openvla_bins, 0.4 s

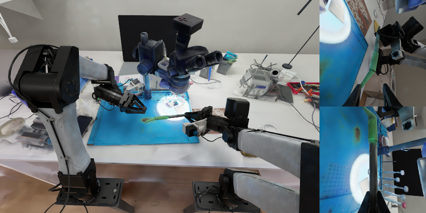R 117 37 561, -71 -20 67, -5 -94 -34, 11. L -69 14 551, 91 41 8, 22 -31 -92, 36. Camera 546, 0 -66 -75

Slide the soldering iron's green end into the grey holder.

169 119 121 130 162 146 0 129 128 128 129 128 126 96
